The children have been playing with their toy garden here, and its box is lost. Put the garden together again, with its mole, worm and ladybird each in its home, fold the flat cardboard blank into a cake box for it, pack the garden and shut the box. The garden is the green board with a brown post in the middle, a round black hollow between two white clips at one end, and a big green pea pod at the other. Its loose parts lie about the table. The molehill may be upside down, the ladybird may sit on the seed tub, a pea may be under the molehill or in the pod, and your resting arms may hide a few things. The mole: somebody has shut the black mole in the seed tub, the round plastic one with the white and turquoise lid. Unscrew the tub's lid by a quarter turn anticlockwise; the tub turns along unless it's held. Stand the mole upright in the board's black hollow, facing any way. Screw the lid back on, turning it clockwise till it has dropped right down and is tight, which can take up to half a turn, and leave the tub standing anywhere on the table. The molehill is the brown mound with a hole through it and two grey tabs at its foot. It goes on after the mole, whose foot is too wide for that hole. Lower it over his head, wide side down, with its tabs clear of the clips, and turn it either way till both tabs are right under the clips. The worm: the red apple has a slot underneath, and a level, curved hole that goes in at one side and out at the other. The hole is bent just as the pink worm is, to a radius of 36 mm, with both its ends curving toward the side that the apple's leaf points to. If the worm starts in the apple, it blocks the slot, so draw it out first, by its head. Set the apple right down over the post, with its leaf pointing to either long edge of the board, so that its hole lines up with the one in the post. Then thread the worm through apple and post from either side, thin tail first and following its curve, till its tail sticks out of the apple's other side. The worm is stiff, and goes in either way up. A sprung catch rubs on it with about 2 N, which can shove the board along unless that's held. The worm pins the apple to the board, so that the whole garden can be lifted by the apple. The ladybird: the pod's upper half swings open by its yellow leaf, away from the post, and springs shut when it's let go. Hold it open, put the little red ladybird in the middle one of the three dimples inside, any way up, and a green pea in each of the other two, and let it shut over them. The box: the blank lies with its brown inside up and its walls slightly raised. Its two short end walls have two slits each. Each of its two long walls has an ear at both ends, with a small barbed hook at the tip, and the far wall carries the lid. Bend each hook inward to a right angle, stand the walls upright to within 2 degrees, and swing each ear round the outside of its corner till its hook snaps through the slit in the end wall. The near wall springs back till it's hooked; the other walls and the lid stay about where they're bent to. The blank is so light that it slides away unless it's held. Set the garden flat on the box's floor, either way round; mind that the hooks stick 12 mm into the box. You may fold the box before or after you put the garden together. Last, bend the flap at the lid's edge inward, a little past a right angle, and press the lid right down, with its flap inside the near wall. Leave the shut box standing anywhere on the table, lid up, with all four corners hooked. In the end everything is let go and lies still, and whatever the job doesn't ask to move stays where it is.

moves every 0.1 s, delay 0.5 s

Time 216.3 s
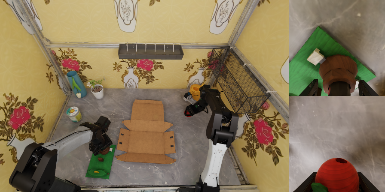C549 R580699386469594514583520552057 L445706325503600502578496562057

L499492496498500500500
L497484490495500501500
L497472491495500501500
L498463493497500501500
L500466498500500500500
L500474501501500499500
L498483505499509501500
L496487509497517503500
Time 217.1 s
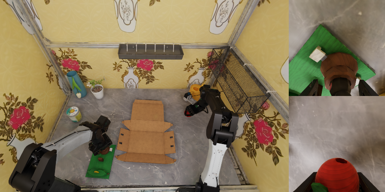C549 R580699386469594514583520552057 L445702324503600501578497563057

L495487522497524505492
L494490531497527506492
L491493537497528506491
L488495538498529507495
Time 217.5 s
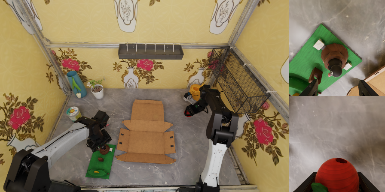C549 R580699386469594514583520552057 L445693326504600504579494562057

L486498536497530507492
L485501536497531508494
L483504536496531508493
L482506536496531507495
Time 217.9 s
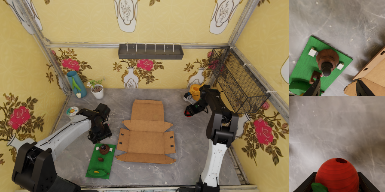C549 R580699386469594514583520552057 L447688336503600504590495543048

L480509536496531507493
L479511535496531507495
L478515535495530507500
L478518535495530507500
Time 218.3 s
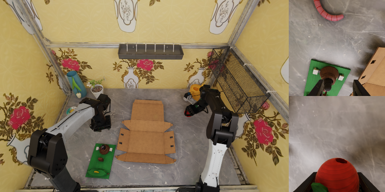C549 R580699386469594514583520552057 L445687350500600504599499517039

L477521533494529507500
L477521528494527506500
L479518521495523505500
L481517515495519504500
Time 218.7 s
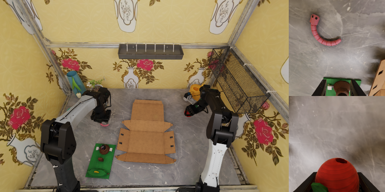C549 R580699386469594514583520552057 L440688362496600503599504490033

L483516511495516504500
L485516510496513504500
L487516508496511503500
L488514506496509503500
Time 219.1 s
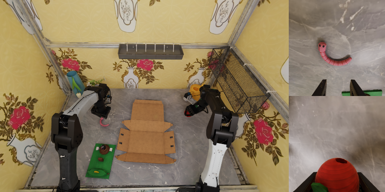C549 R580699386469594514583520552057 L435694373493600502594507466033

L488513507497508502500
L488513507497507503500
L489513505497506502500
L490512505497504502500
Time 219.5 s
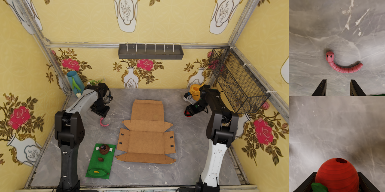C549 R580699386469594514583520552057 L433696377491600501588508454033

L490512504497502502500
L491510503497501502500
L492510501497501502500
L492509499497501502500
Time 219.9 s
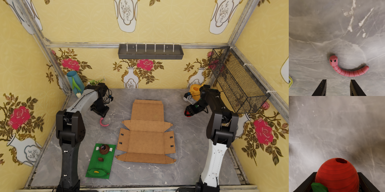C549 R580699386469594514583520552057 L431698379490600502585509448033

L492509499497501502500
L493509499497501501500
L493509499497501501500
L494508499497500501500
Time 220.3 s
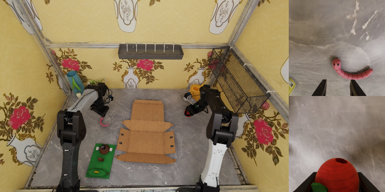C549 R580699386469594514583520552057 L431699380490599502584509447033

L496504499
hold
hold
hold
hold
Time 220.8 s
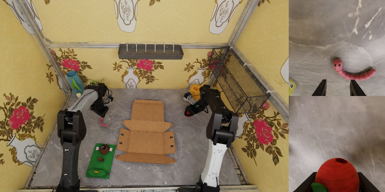C549 R580699386469594514583520552057 L429701380489599500584509446033

hold
L500502496496499500500
L500504491492498500500
L499509491489497500500
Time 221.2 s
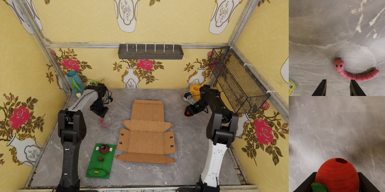C549 R580699386469594514583520552057 L429701380489599499584509446033

L499514490486497499500
L500519498491496499500
L500522505496497498500
L501519501498497499500
L502516499499498499500
L502513498499498498500
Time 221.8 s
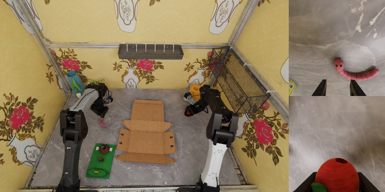C549 R580699386469594514583520552057 L428702380488599493584506446033

L502512496498498498500
R489493495500502500490 L502508496
R479486490500504500490 L502508496
R468479485500504500490 L502507496498498499500
